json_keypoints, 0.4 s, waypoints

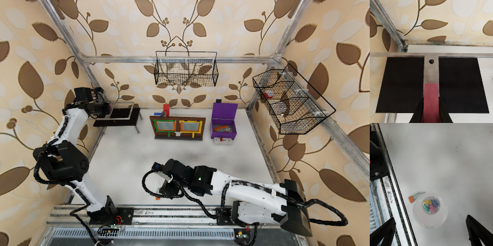R 129 35 166, 23 59 -77, 94 -35 0, 92. L 520 416 231, 72 2 -70, 2 -100 -1, 14. Camera -55 -54 801, 63 0 -78, 0 -100 0
{"right": {"points": [101.7, -36.6, 258.4, 76.4, 54.4, 165.6, 181.1, 14.8, 165.7]}, "left": {"points": [434.1, 413.4, 314.9, 520.4, 398.7, 231.1, 519.7, 432.9, 231.3]}}

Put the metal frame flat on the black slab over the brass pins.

{"right": {"points": [101.8, -36.4, 258.5, 76.5, 54.6, 165.8, 181.1, 15.1, 165.9]}, "left": {"points": [469.8, 415.6, 297.4, 553.8, 407.9, 211.4, 553.2, 427.9, 211.3]}}
